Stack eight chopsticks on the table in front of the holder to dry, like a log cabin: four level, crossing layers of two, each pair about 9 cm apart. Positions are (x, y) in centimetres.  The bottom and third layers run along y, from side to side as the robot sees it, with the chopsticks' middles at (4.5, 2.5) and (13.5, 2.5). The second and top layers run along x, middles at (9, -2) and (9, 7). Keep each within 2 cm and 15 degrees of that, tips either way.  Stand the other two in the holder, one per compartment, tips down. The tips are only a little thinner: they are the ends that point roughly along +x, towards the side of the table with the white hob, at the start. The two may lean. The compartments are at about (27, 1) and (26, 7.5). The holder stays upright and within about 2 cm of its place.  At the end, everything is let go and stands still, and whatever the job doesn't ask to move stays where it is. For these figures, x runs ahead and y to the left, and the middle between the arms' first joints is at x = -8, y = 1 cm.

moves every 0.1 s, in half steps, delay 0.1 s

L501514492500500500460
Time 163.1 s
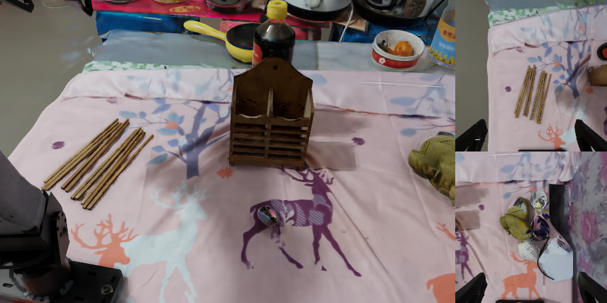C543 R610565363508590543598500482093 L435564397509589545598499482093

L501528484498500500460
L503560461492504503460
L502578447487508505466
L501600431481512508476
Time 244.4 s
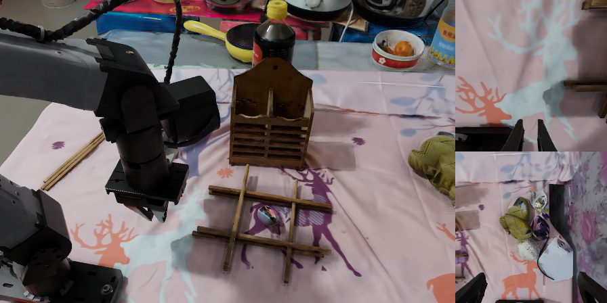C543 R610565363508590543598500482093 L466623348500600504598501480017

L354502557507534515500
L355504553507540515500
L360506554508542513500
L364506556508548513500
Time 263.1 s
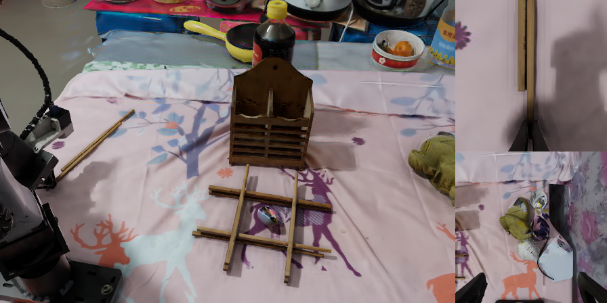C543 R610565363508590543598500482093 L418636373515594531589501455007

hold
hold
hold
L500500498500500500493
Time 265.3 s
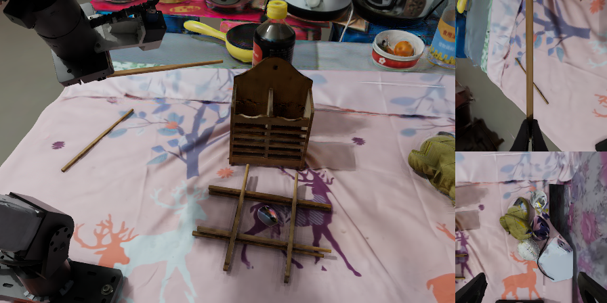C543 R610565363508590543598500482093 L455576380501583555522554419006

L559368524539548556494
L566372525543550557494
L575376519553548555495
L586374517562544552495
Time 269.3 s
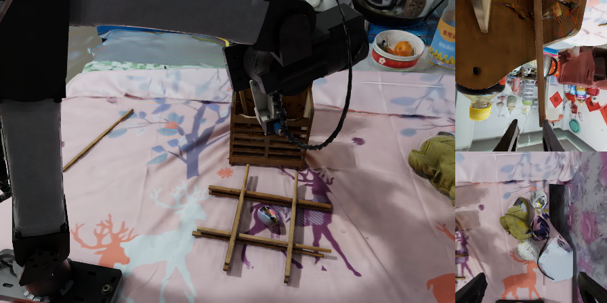C543 R610565363508590543598500482093 L505581397475539589406513468027

L498504498
L503498483
L508490466
L496484446496496489495
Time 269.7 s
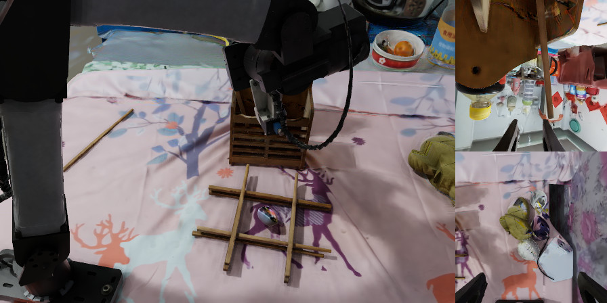C543 R610565363508590543598500482093 L506581395475539589406512468027

L476482435494490481495
L430496438489476461500
L393504440483464442500
L366518447480454426500
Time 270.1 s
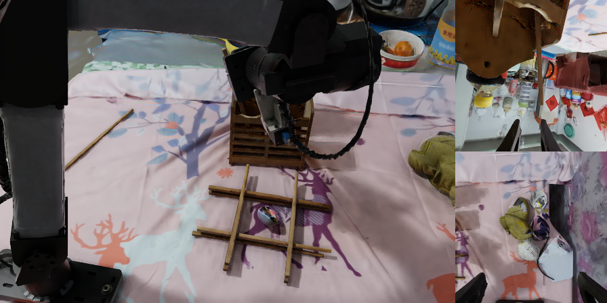C543 R610565363508590543598500482093 L501580386476545586411524462023

L359530453477450421500
L363554464475446419500
L371570475475444419500
L385578483477442417500
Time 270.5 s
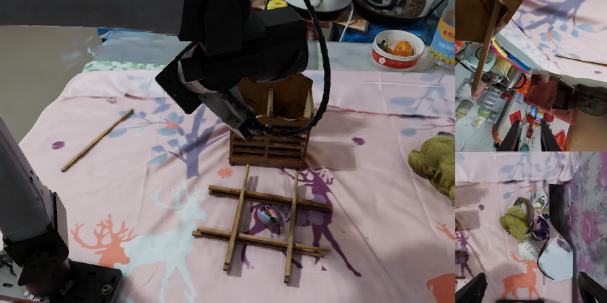C543 R610565363508590543598500482093 L477584380474562574437548439023

L398578488478444417500
L413576492480444416500
L422574494483444418500
L435576500485446419500
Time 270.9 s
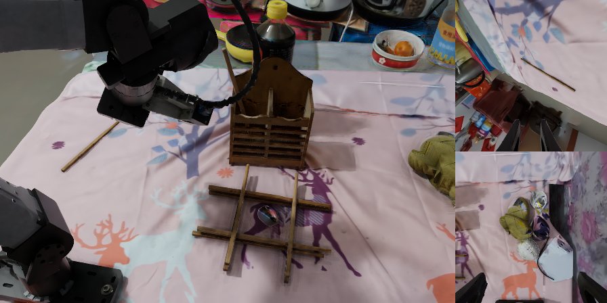C543 R610565363508590543598500482093 L456595379477577560482557420023

L444578506487446421500
L454584515491448420500
L459584522493450420500
L461578530496450421500
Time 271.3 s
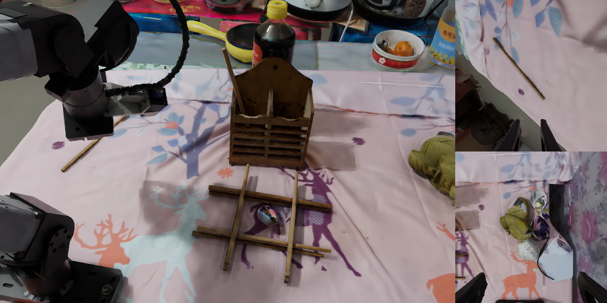C543 R610565363508590543598500482093 L440609378484587546533549419023

L462568536498452423500
L462558537497452427500
L461554534494452432500
L469550528491458439500
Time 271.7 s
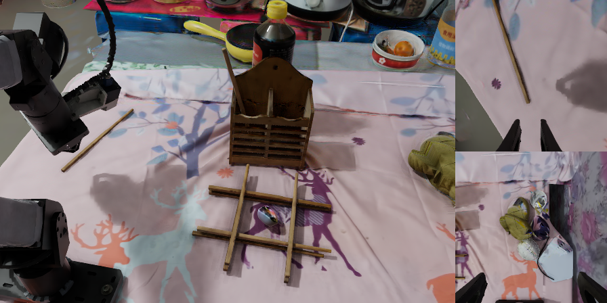C543 R610565363508590543598500482093 L427620381497594535573526437023

L472544525494460444500
L485530529503470459500
L492522532509480470500
L503514530513490481500
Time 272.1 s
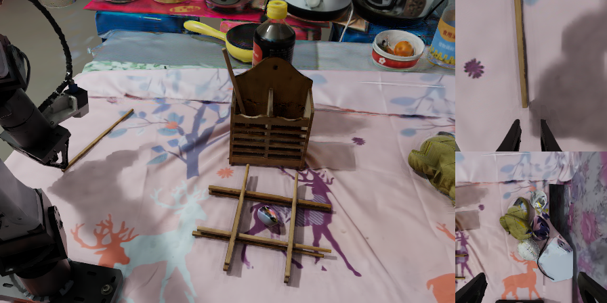C543 R610565363508590543598500482093 L421630381510596525588503452023

L505510526514496487500
L508504519514498489500
L508502513510500490500
L509502506508500490500
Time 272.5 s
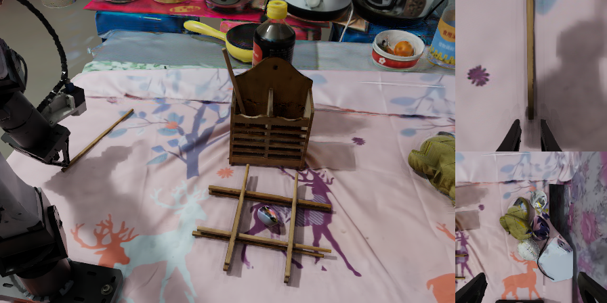C543 R610565363508590543598500482093 L421631383512595528589503454023

L511502504506500491500
L511502504507500493500
L511502502507500493500
L509500502507500493500
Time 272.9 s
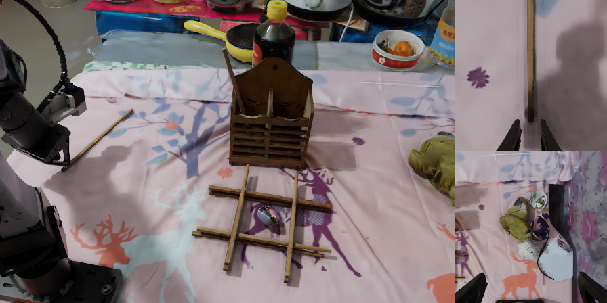C543 R610565363508590543598500482093 L421632384513595529589501454023

L505498503505500495500
L503496504
L502496502
hold
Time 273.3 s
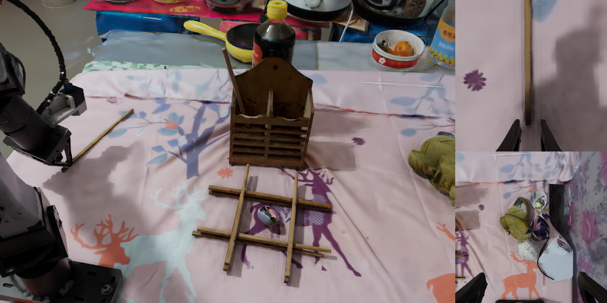C543 R610565363508590543598500482093 L422632384516594531589500455023

hold
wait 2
L498508498
L496514499
L496518501
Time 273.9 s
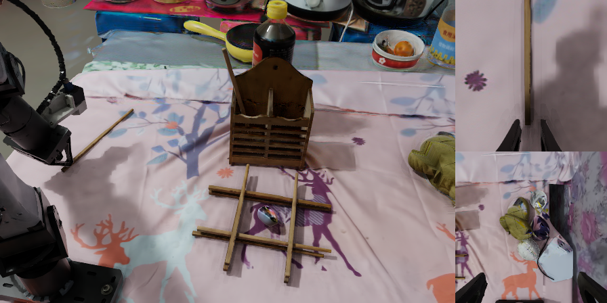C543 R610565363508590543598500482093 L422632384516594531589500455023

L496520501
L496518501
L496516503
L496514503
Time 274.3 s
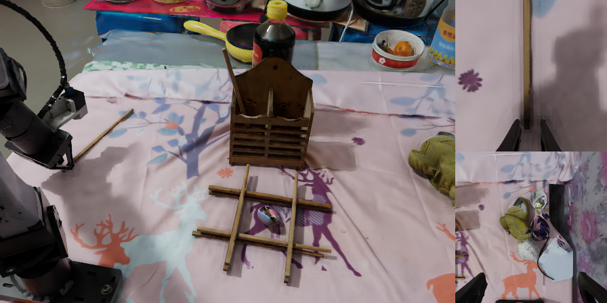C543 R610565363508590543598500482093 L422634384516594531589500455023

L498514502
L498512500
L498508500
L498506500
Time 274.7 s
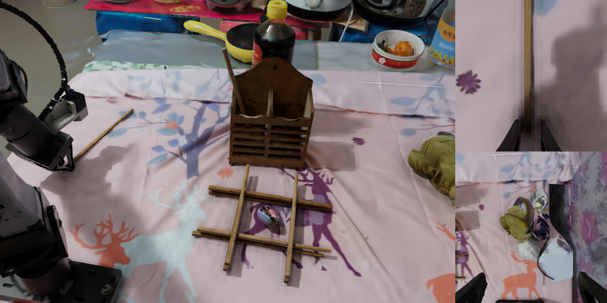C543 R610565363508590543598500482093 L422635384515594532589501455023

L498506500
L500506498
L500506498
L498502500
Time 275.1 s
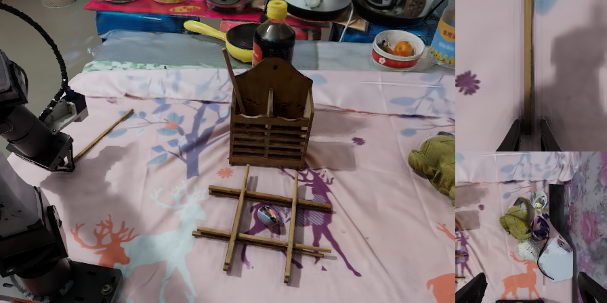C543 R610565363508590543598500482093 L422635384516594531589500455023

hold
hold
hold
hold
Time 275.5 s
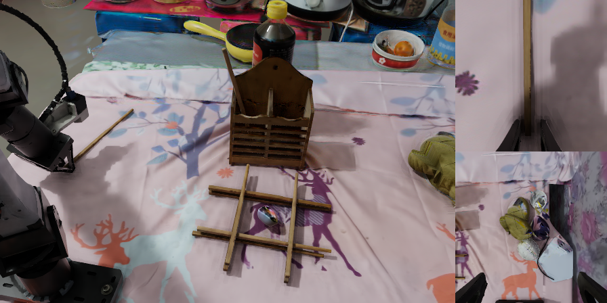C543 R610565363508590543598500482093 L422636384516594531589500454023

L500500500500500500477
L500500500500500500477
L500500500500500500493
L500500500500500500495
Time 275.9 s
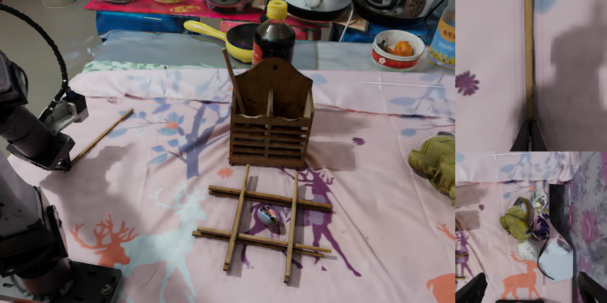C543 R610565363508590543598500482093 L422636384516594531589500454006

L500500500500500500495
L500500500500500500495
L500480500
L500460498
L505416503505512515495
L509378506514524530495
L519358505517540548495
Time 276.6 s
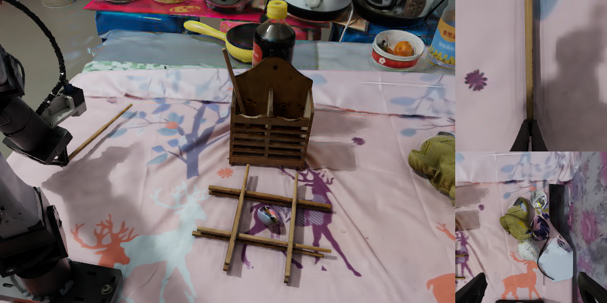C543 R610565363508590543598500482093 L422626386512593534587507451006

L527364493515548560495
L528372487510550567495
L522374486510548573495
L515364495508546578495
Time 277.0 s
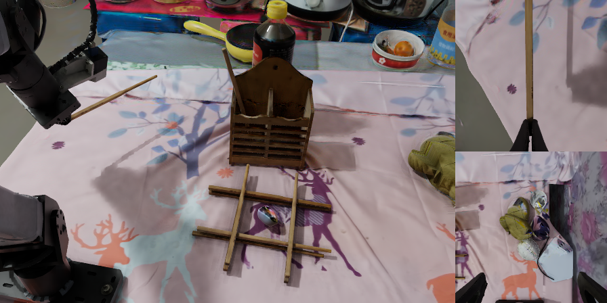C543 R610565363508590543598500482093 L430604387496590544562537431006

L514354501509544582495
L514352508508542586495
L512354512508540588495
L508362511506538588495
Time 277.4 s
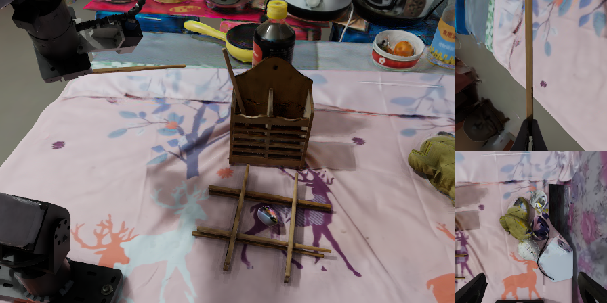C543 R610565363508590543598500482093 L438581390479581554521558421006

L504362509507538590495
L505362507507540590495
L509362506507542590495
L523356502512546587495
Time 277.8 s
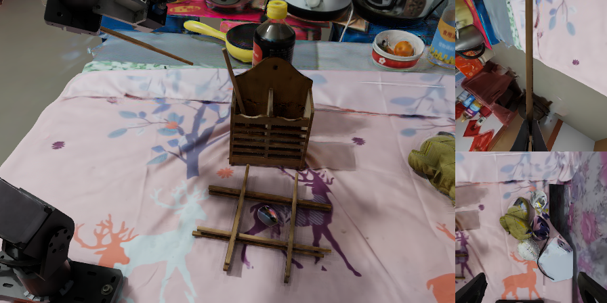C543 R610565363508590543598500482093 L445561394465568564477560424006

L536350499515548583495
L555348490523548569495
L565350486527546558495
L577362478529544546495
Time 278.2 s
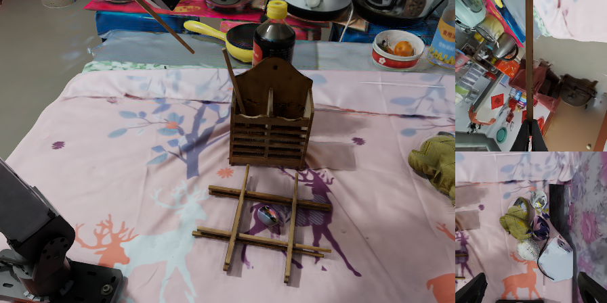C543 R610565363508590543598500482093 L458539393469550581438554443006

L587370474531542537495
L605394474529540533495
L617414474524536532495
L631454484519528535495
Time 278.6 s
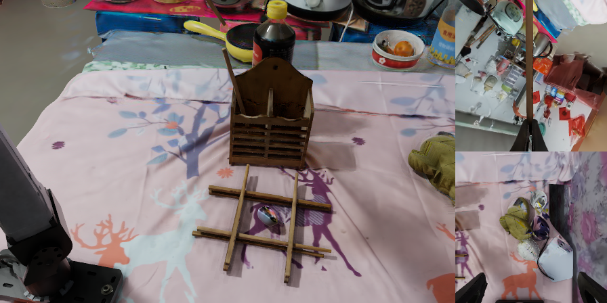C543 R610565363508590543598500482093 L477523389487536592419549469006

L637486493513524536495
L633524504508516541495
L628542509505512540495
L621558514503508538495
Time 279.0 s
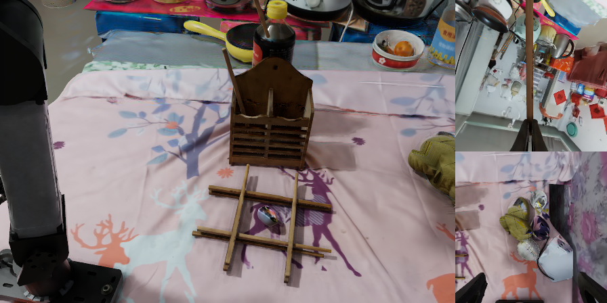C543 R610565363508590543598500482093 L502528390492534594407530482006

L615570517503506538495
L603584520501504536495
L595594519501504538495
L581594518500502535495
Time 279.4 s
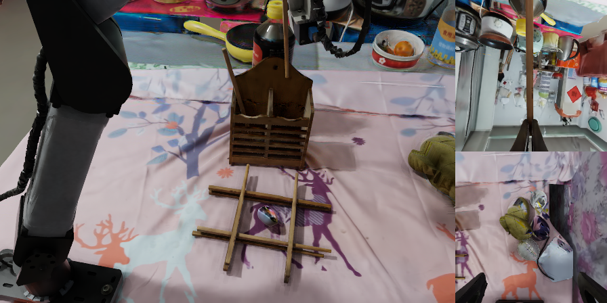C543 R610565363508590543598500482093 L520545394488537592401507484006

L568592518500502531495
L542584508503502518495
L519578503506500509495
L504582497508500501495
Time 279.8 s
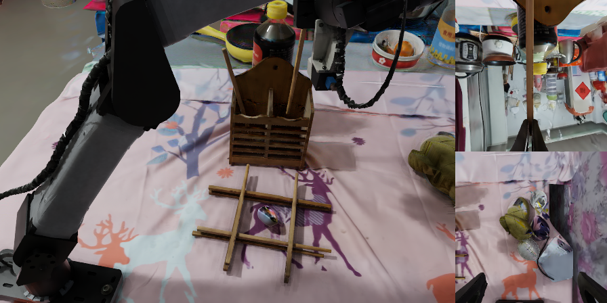C543 R610565363508590543598500482093 L529567397482539590402488486006

L500566498512500488495
L499536496515500481495
L504514499514500479495
L508492499514500479495
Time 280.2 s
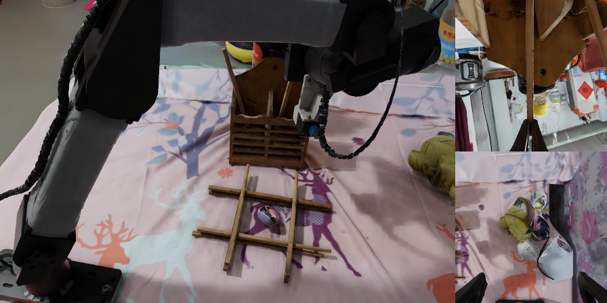C543 R610565363508590543598500482093 L528582396482538591402486486006

L504488497511500484495
L506488497510500488495
L504490497508500490495
L503490495507500493495
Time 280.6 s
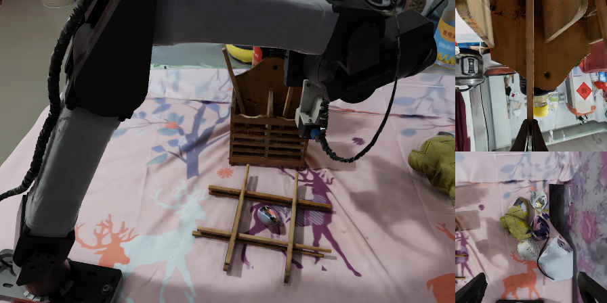C543 R610565363508590543598500482093 L528582397483536592401490486006

L501490494505500493495
L501490494503500493495
L501490494503498495495
L499490496503498495495
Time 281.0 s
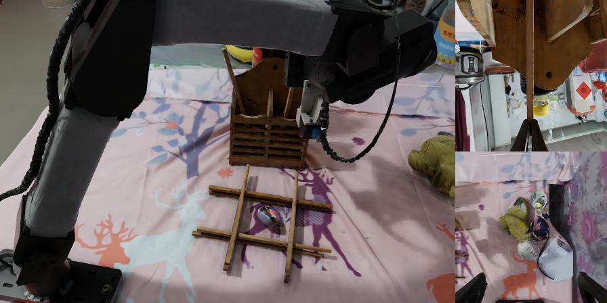C543 R610565363508590543598500482093 L528582397484536592401491486006

L501490496503500495495
L501490496
L501492496
L497492496
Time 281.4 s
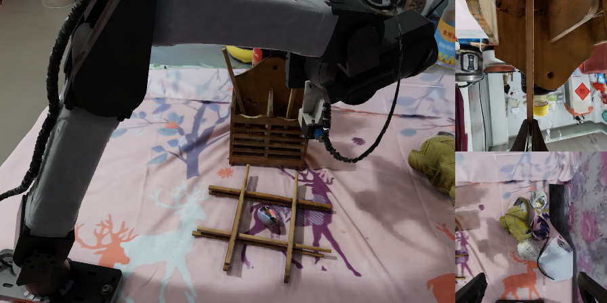C543 R610565363508590543598500482093 L528582396484535592401494485006

L496492499
L496492501
L498492500
L498496500
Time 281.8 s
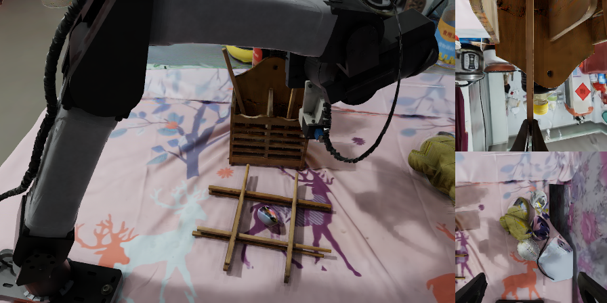C543 R610565363508590543598500482093 L528581396485535592401494486006

hold
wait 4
L498498500500500502523
L500498500500500500523
L500498500500500500517
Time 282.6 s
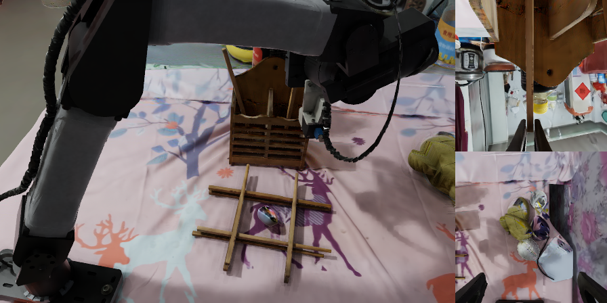C543 R610565363508590543598500482093 L528581396485535592401494486027

hold
hold
hold
L502494489500502500500
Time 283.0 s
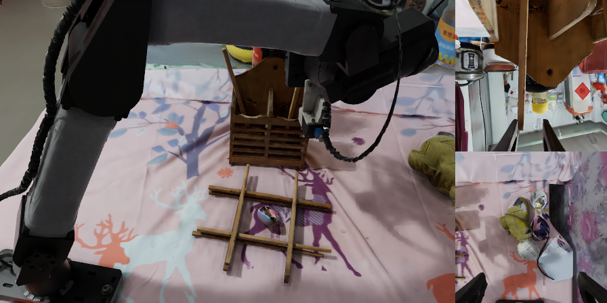C543 R610565363508590543598500482093 L528581396485535592401494486027

L504490477500506500500
L507472450501512496532
L507458429502518491532
L501442418504522487516
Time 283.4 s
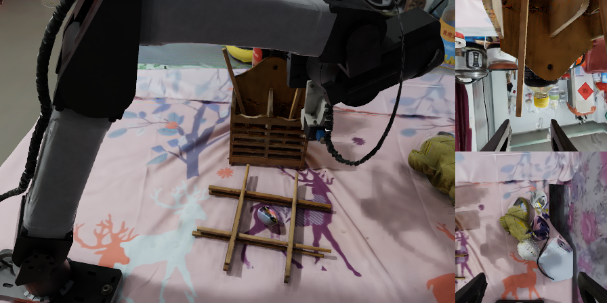C543 R610565363508590543598500482093 L529577390491535593400496492059

L497434417503522483500
L494440436503516483500
L495450452501512486500
L496482476501506494500
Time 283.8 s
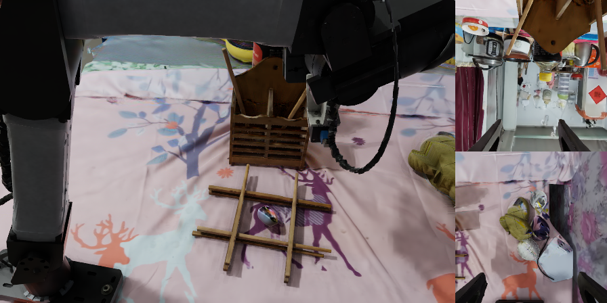C543 R610565363508590543598500482093 L529564377505533594400507503059

L499502492
L502512500
L504514501
L504514501
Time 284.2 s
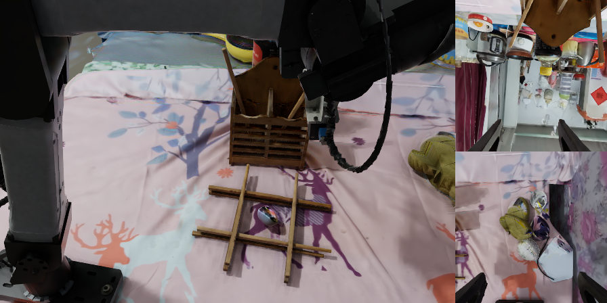C543 R610565363508590543598500482093 L528563376507533594400507504059

L504512501
L504512501
L504510501
L504510501
L504508501
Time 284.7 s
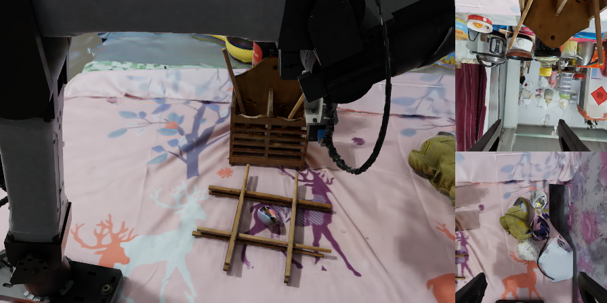C543 R610565363508590543598500482093 L528564376506533594400506504059

L504506501
L504506501
L504506501
L504506501
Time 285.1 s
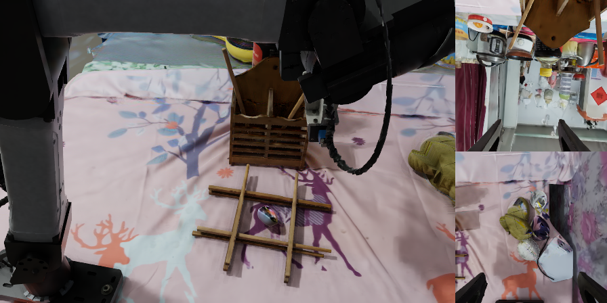C543 R610565363508590543598500482093 L528564376506533594400507504059

hold
hold
hold
hold
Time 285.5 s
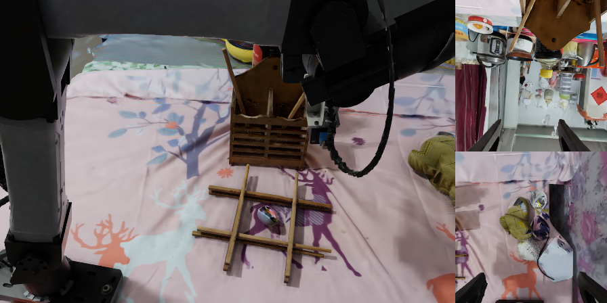C543 R610565363508590543598500482093 L528565376506533594400506504059

hold
hold
hold
hold
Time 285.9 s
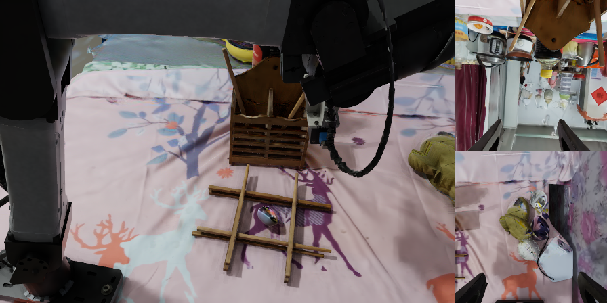C543 R610565363508590543598500482093 L528565376506533594400506504059

hold
hold
hold
hold
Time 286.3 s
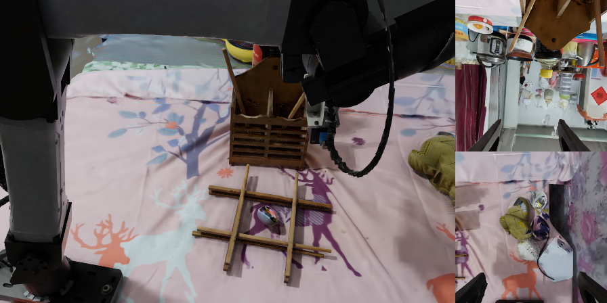C543 R610565363508590543598500482093 L528565376506533594400506504059

hold
hold
hold
hold
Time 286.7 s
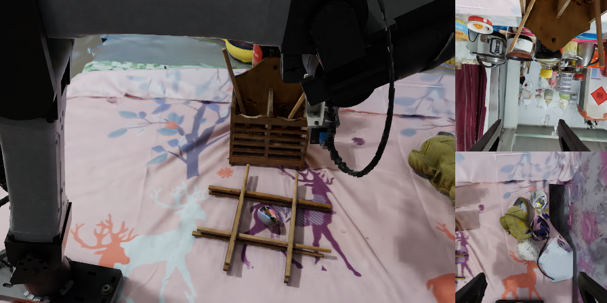C543 R610565363508590543598500482093 L528565376506533594400506504059

done
